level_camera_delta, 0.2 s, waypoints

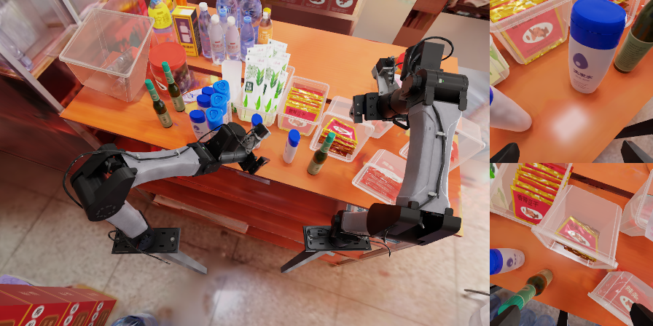R 336 553 436, -2 87 49, 100 0 4, 92. L 47 738 421, 68 60 41, 52 -1 -85, 86. Camera 859, 0 89 45, 100 0 0

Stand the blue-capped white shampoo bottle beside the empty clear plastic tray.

L531485506506508491499
